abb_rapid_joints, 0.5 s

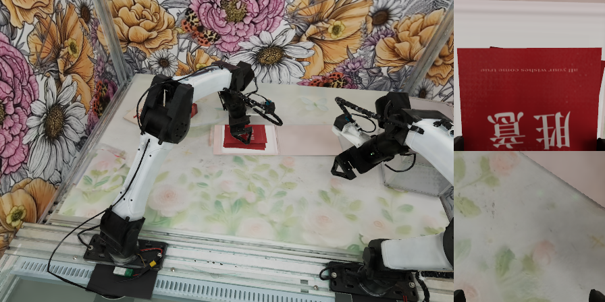R joints 4 71 54 -54 -15 -34, 261 -252 126, 30 27 -91, 64 -77 -1, 95. L joints -26 138 121 -62 16 54, 436 31 45, 2 -33 -94, -99 -13 2, 89. Camera -246 20 723, 65 7 -76, 11 -99 0
T_ROB_R: MoveAbsJ [3.6,71.1,53.6,-53.6,-14.8,-34.4], vmax, fine, tool0;
T_ROB_R: g_MoveTo 94.8;
T_ROB_L: MoveAbsJ [-26.4,137.8,120.6,-62.4,16.4,54.4], vmax, fine, tool0;
T_ROB_L: g_MoveTo 89.0;

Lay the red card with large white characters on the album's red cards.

T_ROB_R: g_MoveTo 95.4;
T_ROB_L: MoveAbsJ [-26.5,137.5,117.5,-58.9,16.4,54.3], vmax, fine, tool0;
T_ROB_L: g_MoveTo 85.3;
